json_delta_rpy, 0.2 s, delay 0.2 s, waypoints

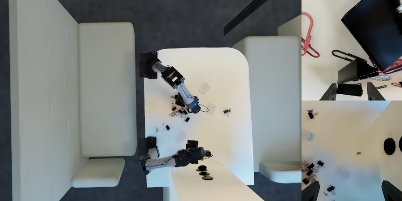R 269 -256 306, 47 -1 -88, 0 -100 2, 92. L 185 74 15, -32 10 -94, -28 -96 -1, 45. Camera -43 46 2005, 2 0 -100, 100 1 2

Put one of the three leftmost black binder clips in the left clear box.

{"left": {"position": {"x": -1.8, "y": -0.9, "z": 3.4}, "rotation": {"roll": -0.5, "pitch": -1.1, "yaw": 0.1}}}
